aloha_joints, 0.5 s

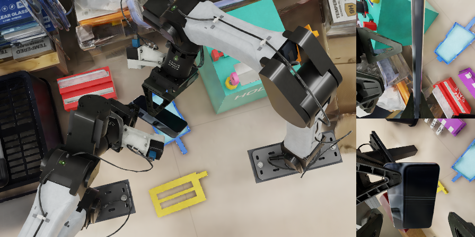R joints 36 109 79 -72 -44 -11, 179 25 290, -53 47 -71, 45 -55 -70, 89. L joints -33 42 23 -28 12 96, 179 90 281, 44 -54 -72, -55 47 -69, 7. Camera -8 36 1157, 16 -4 -99, -23 -97 0
[-0.580, 0.737, 0.394, -0.481, 0.217, 1.670, 0.07, 0.630, 1.906, 1.375, -1.255, -0.765, -0.189, 0.97]

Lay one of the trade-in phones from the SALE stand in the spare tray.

[-0.580, 0.737, 0.394, -0.481, 0.220, 1.670, 0.00, 0.674, 1.904, 1.309, -1.158, -0.796, -0.120, 0.97]
